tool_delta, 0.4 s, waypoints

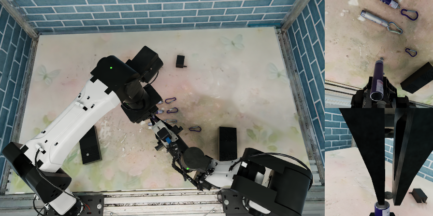R -36 664 206, -62 -4 79, 78 -21 60, 12. L -44 626 212, 26 96 -5, 79 -18 59, 7. Camera 828, -1 94 34, 100 2 0

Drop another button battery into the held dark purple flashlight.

R500500500500500500488 L500496505500500500493
